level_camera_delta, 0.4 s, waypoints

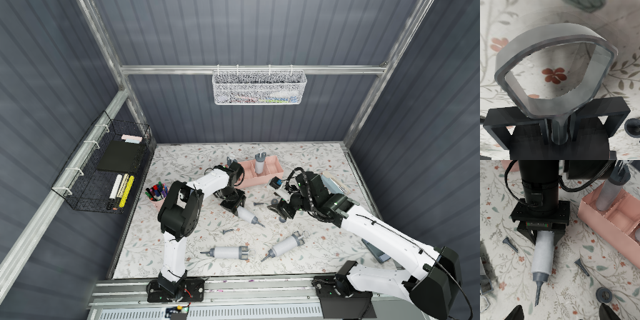R 125 689 382, -64 65 41, 49 -6 87, 62. L -8 856 426, 30 94 -16, 57 -4 82, 43. Camera 900, 0 77 64, 100 0 0

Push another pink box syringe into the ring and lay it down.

R513532498486496482501 L494522502499497508495
